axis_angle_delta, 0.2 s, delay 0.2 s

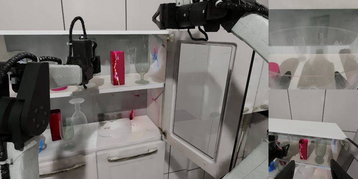R 308 -159 568, 97 22 -1, 22 -97 3, 61. L 526 98 402, 100 1 -1, 1 -100 0, 75. Camera -268 93 528, 92 -25 -31, -26 -97 0

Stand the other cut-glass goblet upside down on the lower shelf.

right position: -0.7 1.6 -3.7; rotation: -0.71 -0.40 0.58 21.6; gripper: 6.0
left position: -8.4 -1.4 -0.8; rotation: -0.44 0.32 -0.84 22.5; gripper: 3.4
